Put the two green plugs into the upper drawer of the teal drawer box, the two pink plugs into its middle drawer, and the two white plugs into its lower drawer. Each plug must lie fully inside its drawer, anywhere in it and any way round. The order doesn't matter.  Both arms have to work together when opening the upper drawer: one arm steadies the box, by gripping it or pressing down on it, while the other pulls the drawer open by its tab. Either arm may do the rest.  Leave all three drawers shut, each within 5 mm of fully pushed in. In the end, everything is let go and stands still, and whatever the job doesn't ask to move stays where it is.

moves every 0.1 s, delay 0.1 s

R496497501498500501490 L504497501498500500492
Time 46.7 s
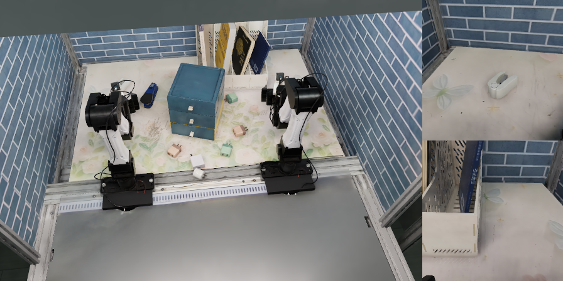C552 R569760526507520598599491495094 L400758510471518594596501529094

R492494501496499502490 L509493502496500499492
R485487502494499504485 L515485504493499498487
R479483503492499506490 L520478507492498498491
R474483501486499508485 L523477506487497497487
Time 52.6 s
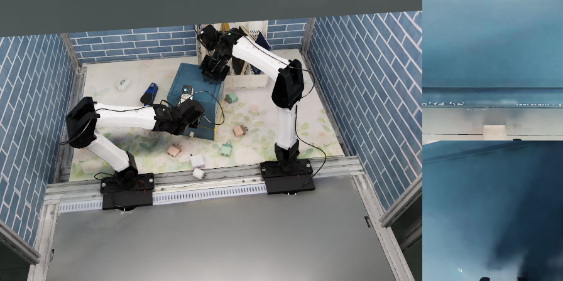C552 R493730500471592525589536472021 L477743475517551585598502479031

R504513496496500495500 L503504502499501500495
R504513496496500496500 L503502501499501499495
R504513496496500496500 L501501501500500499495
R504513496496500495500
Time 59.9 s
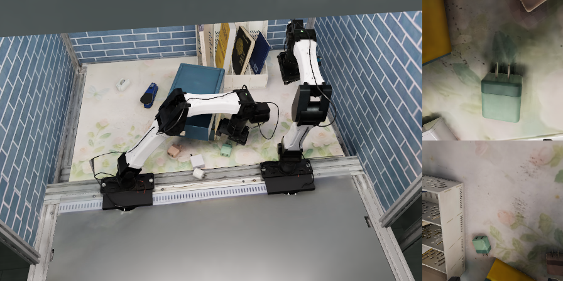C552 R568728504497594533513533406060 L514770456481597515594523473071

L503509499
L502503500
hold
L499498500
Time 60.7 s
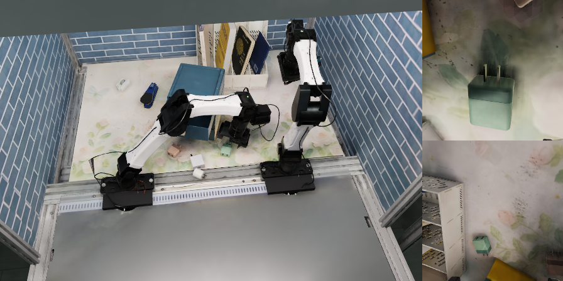C552 R568728504497594533512533406060 L515773456481597513594522474071

L499498500
L499498500
L499498500
L499498500
L499498500
L499498500
L499498500
L499498500
L499498500
L498505503497501501500
L497512505493502502500
L495523506492502502500
L494534505492502502500
L495538501493502502500
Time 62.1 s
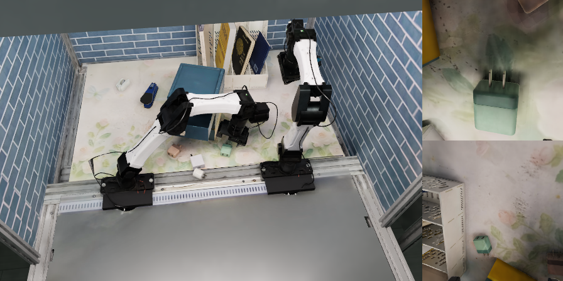C552 R568728504497594533512533406060 L512775458479597509594523474071

L500535499495502501500
L505527499497502499500
L506523500497501498500
L505519500497501498500
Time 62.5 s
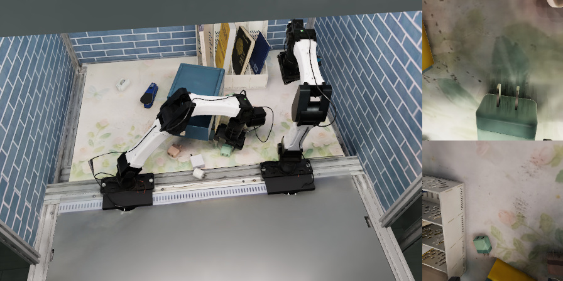C552 R568728504497594533512533406060 L511781458478597508593524472071

L505516500497501499500
L504513500497501499492
L504512500497501499492
L503512500497501500491
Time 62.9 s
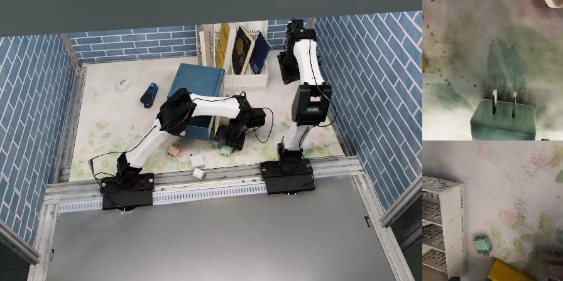C552 R568728504497594533512533406060 L511782458479597507593523472064

L503512499497500500495
L502511499498500500493
L502508499499500500495
L502503500499500499493
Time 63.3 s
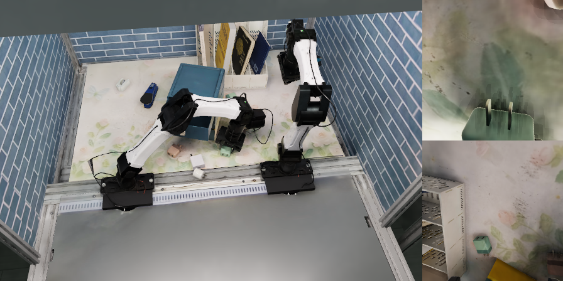C552 R568728504497594533512533406060 L512785458479598506593522471055

L501501500500500500495
L500501500500500500476
L499501500500500500478
L499500500500500500487
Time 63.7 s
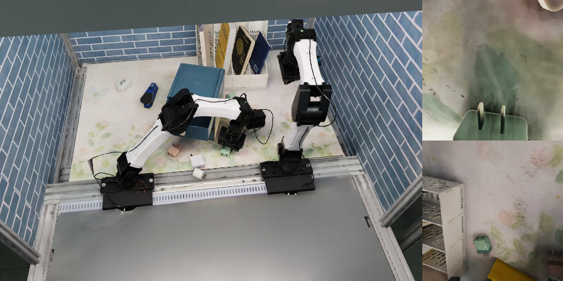C552 R568728504497594533512533406060 L512786457479598505593521471043

L499500500500500500487
L499500500500500500487
hold
L501488500
L502475500
L509455497503501498490
L516438495505503496490
L522428489509505493490
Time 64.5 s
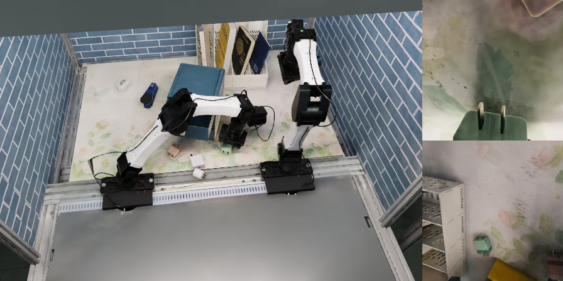C552 R568728504497594533512533406060 L515777458483598506594519471043

L524425483512507491490
L513429482511508491490
L501432488510508490490
R492508506498499500500 L482427499508508489490
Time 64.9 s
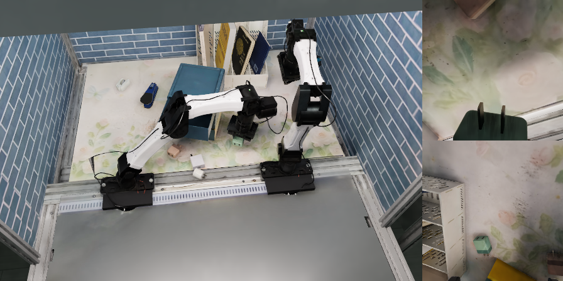C552 R568728504497594533512533406060 L524760452494599515592511464043

R484515512496498500500 L470416508507509486490
R470528521492496500500 L463411510507510483490
R460540530490495500500 L462412509507512481490
R452549536489496499500 L464428506506513483490
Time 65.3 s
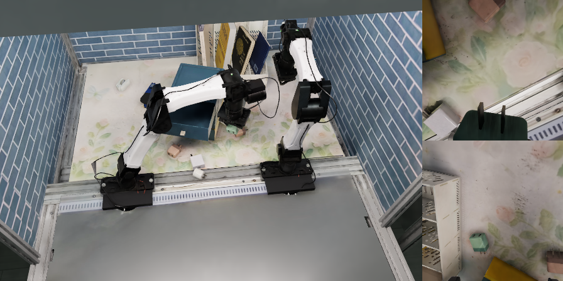C552 R561734508496596526517526405060 L514737455510598520590500457043

R448552539490497499500 L468444503505514485490
R445553539492497499505 L463465505502514490490
R444554539494498499505 L458477509500514493490
R446553535495498499507 L454483511500514496490
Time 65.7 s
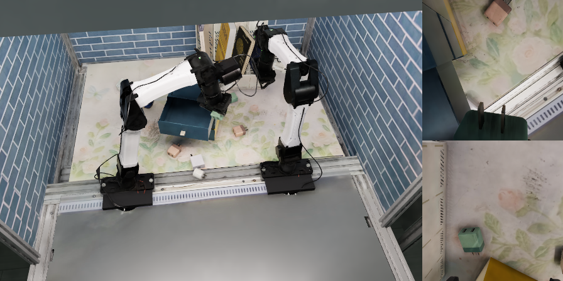C552 R541753521496599514525514404065 L497726458518597518585494447043

R448552533496498499505 L454483511501514496490
R456546527497499499505 L465493507501513496490
R462542522498499499500 L474503505501512496490
R472533515 L490520504502510496490
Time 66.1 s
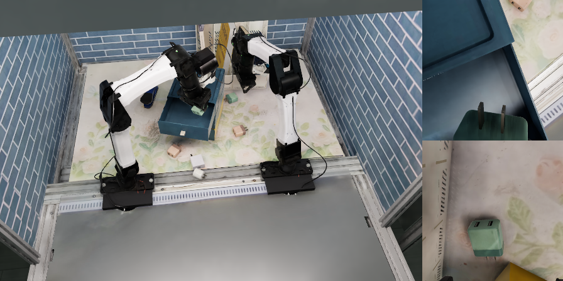C552 R528765528496599511527511405071 L483727461518597514581494441043

R479528512498500499500 L502530505503508494490
R488520506 L511529506504506492490
R494515502 L516521508506504490490
R497513498497500498500 L518507510507503489490
